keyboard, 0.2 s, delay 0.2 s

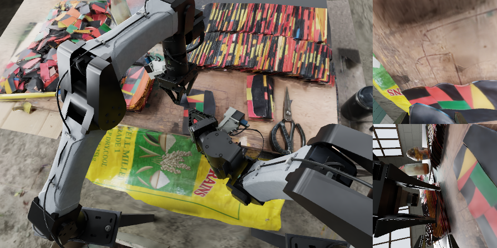R -15 505 252, -41 24 88, 10 97 -22, 23. L -48 514 319, 3 94 -33, 53 26 81, 47. Camera 576, -6 91 40, 100 7 0

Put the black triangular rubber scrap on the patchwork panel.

R> a3 f1 w3 x6 L> x5
